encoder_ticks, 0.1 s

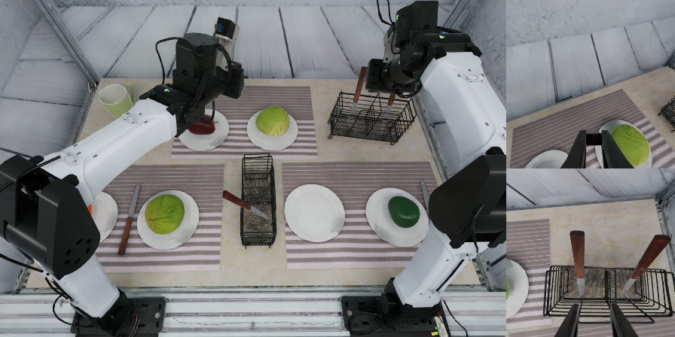R joints 1 113 111 -54 6 6, 507 -313 218, 56 -9 -82, -13 -99 2, 29. L joints -28 108 91 -4 -4 -1, 516 41 264, 85 -37 -37, -40 -91 0, 16. Camera 1 4 712, 47 -1 -88, -1 -100 0
2062,3335,3316,1434,2112,2118,29,1729,3277,3079,1999,2001,2032,16

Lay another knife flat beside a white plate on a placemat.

2081,3361,3361,1484,2135,2145,29,1741,3330,3049,2138,1937,2016,11
